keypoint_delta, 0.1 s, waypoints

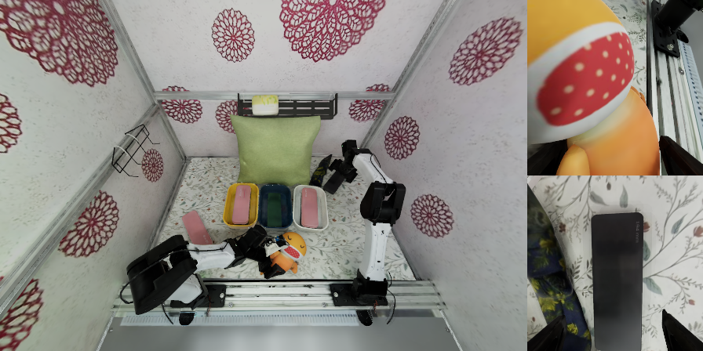R 421 708 597, 14 93 33, 75 12 -65, 85. L 65 758 170, 78 61 -12, 13 -35 -93, 85. Camera 793, 0 77 64, 100 0 0

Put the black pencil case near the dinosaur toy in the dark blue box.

R505539519497503498502501490 L500498501502496494504498503
